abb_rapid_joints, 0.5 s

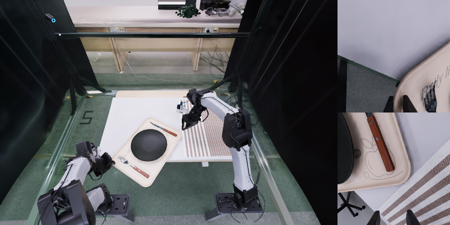R joints 22 129 113 -76 -25 -15, 369 -81 87, -20 38 -90, 54 -72 -43, 32. L joints 25 61 22 -38 25 -16, 187 317 19, 36 -30 -88, 53 -71 46, 13. Camera -129 33 825, 64 -2 -77, -1 -100 1
T_ROB_R: MoveAbsJ [22.3,128.8,112.7,-76.4,-25.2,-14.5], vmax, fine, tool0;
T_ROB_R: g_MoveTo 31.7;
T_ROB_L: MoveAbsJ [25.2,61.5,21.9,-37.7,25.4,-16.1], vmax, fine, tool0;
T_ROB_L: g_MoveTo 12.8;

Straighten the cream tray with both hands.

T_ROB_R: g_MoveTo 32.0;
T_ROB_L: MoveAbsJ [25.2,61.5,21.7,-39.1,24.1,-15.5], vmax, fine, tool0;
T_ROB_L: g_MoveTo 0.0;
